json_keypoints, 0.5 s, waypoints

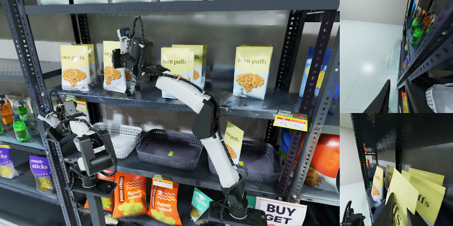R 200 227 563, 60 77 21, 79 -61 0, 18. L 63 543 198, -1 89 -45, 100 5 8, 30. Camera -597 -207 675, 89 23 -40, 25 -97 0
{"right": {"points": [128.1, 134.9, 537.8, 185.3, 239.1, 563.2, 215.2, 215.7, 563.1]}, "left": {"points": [64.1, 435.5, 252.5, 87.9, 543.9, 200.5, 37.9, 541.2, 196.3]}}

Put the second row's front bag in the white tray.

{"right": {"points": [89.3, 83.3, 540.7, 120.7, 198.8, 554.4, 139.1, 192.6, 549.6]}, "left": {"points": [64.8, 435.2, 252.2, 87.7, 543.8, 200.1, 37.9, 540.9, 196.1]}}
